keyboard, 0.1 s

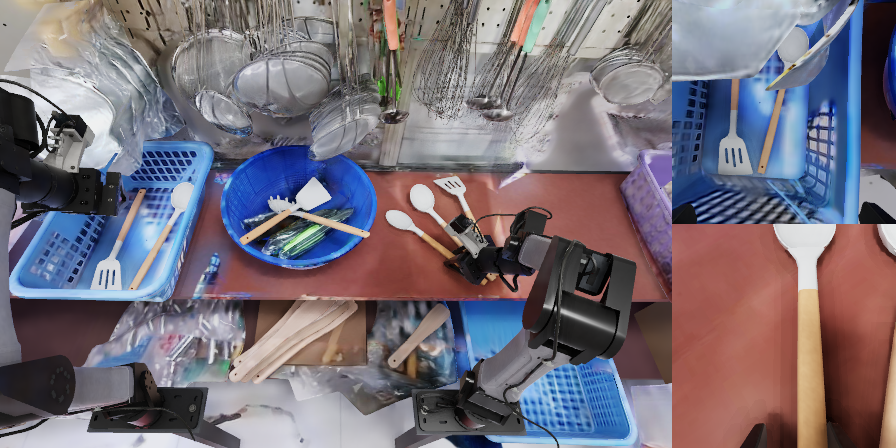R 292 802 445, -50 75 44, 68 2 73, 36. L -395 519 397, -2 87 48, 100 3 0, 92. Camera 825, 1 83 56, 100 -2 0

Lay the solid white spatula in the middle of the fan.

R> a3 r17 s1 k1
